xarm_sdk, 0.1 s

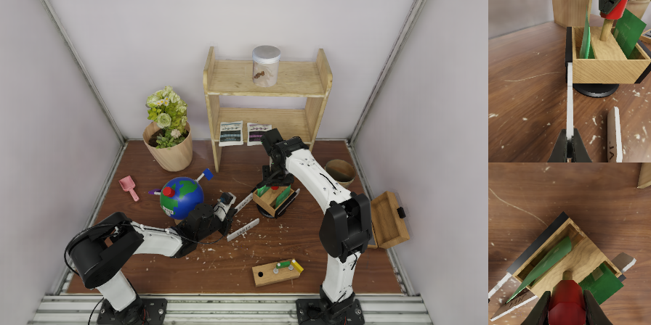R 382 -154 153, 24 0 -97, 2 -100 0, 30. L 309 -3 79, 65 -64 -41, -70 -72 0, 6. Camera -125 -42 883, 64 0 -77, 0 -100 0
right.set_servo_cartesian([381.6, -154.0, 153.1, 179.8, -14.0, 1.2])
right.set_gripper_position(271)
left.set_servo_cartesian([309.4, -2.6, 79.3, 179.5, -65.7, -43.8])
left.set_gripper_position(53)

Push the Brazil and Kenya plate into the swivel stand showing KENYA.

right.set_servo_cartesian([363.6, -154.9, 129.4, 178.9, -7.5, 2.0])
right.set_gripper_position(127)
left.set_servo_cartesian([318.0, -10.6, 85.0, 179.3, -66.7, -43.6])
left.set_gripper_position(0)
